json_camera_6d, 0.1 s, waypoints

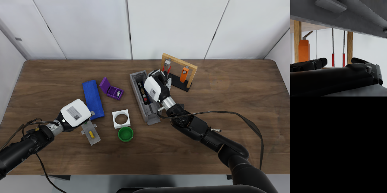R 81 -98 857, 45 -57 69, -88 -42 23, 49, tips -49 124 171, -45 189 168, -39 123 101, -55 122 97, -76 121 92. L -260 96 801, -13 27 96, 85 -47 25, 9, tips 27 143 171, 25 167 171, 27 120 107, 46 120 106, 66 124 106. Camera 828, 0 -47 -88
{"right": {"position": [0.081, -0.098, 0.857], "rotation": [-0.161, 0.710, 0.686, -0.879, -0.419, 0.227], "gripper": 0.049, "thumb": [-0.049, 0.124, 0.171], "index": [-0.045, 0.189, 0.168], "middle": [-0.039, 0.123, 0.101], "ring": [-0.055, 0.122, 0.097], "little": [-0.076, 0.121, 0.092]}, "left": {"position": [-0.260, 0.096, 0.801], "rotation": [-0.516, -0.841, 0.164, 0.847, -0.471, 0.246], "gripper": 0.009, "thumb": [0.027, 0.143, 0.171], "index": [0.025, 0.167, 0.171], "middle": [0.027, 0.120, 0.107], "ring": [0.046, 0.120, 0.106], "little": [0.066, 0.124, 0.106]}}

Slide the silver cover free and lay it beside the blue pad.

{"right": {"position": [0.080, -0.098, 0.857], "rotation": [-0.161, 0.708, 0.688, -0.881, -0.417, 0.224], "gripper": 0.056, "thumb": [-0.048, 0.125, 0.171], "index": [-0.044, 0.188, 0.168], "middle": [-0.039, 0.123, 0.101], "ring": [-0.055, 0.122, 0.097], "little": [-0.076, 0.121, 0.092]}, "left": {"position": [-0.279, 0.112, 0.818], "rotation": [-0.530, -0.834, 0.154, 0.836, -0.484, 0.258], "gripper": 0.000, "thumb": [0.027, 0.142, 0.171], "index": [0.025, 0.167, 0.171], "middle": [0.027, 0.120, 0.107], "ring": [0.046, 0.120, 0.106], "little": [0.066, 0.124, 0.106]}}
